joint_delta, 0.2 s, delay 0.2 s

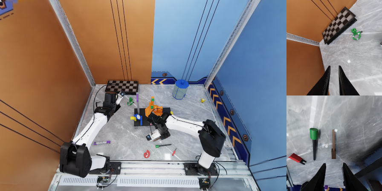R joints 52 102 70 -60 7 -62, 204 -75 60, 9 -11 -99, 91 41 3, 40. L joints -12 76 58 -23 -17 37, 385 280 203, 77 14 -63, -36 -72 -60, 20. Camera -131 52 897, 64 1 -77, 1 -100 -1

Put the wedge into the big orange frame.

R488531463563502488501 L500500500500500500499
